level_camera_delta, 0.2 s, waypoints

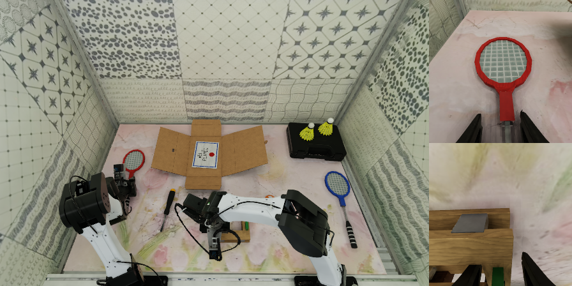R 0 852 305, 2 98 18, -100 2 2, 44. L -380 864 514, -6 47 88, 100 -1 8, 42. Camera 882, 0 77 64, 100 0 0

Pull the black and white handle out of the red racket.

R501469508507503501501 L500501509501499500499
